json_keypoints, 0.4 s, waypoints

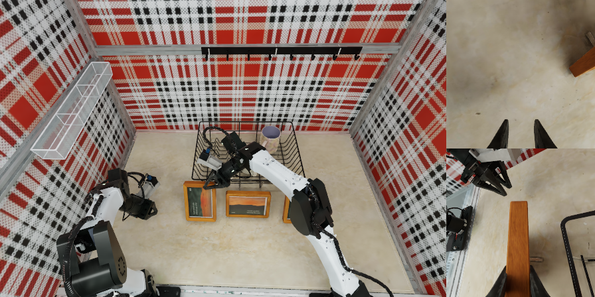R 347 138 148, -28 77 -57, 88 -2 -47, 21. L 270 344 81, 24 -29 -93, -38 -91 19, 28. Camera -91 42 887, 64 4 -77, 4 -100 -2
{"right": {"points": [381.0, 45.5, 215.6, 328.9, 138.8, 157.3, 365.0, 138.1, 138.2]}, "left": {"points": [241.9, 378.6, 192.7, 261.2, 322.0, 85.9, 279.6, 366.0, 76.9]}}

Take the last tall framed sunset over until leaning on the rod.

{"right": {"points": [382.4, 48.8, 212.4, 342.0, 142.2, 148.1, 360.0, 141.9, 139.5]}, "left": {"points": [243.8, 379.3, 193.6, 264.0, 322.7, 86.7, 282.9, 367.8, 78.0]}}
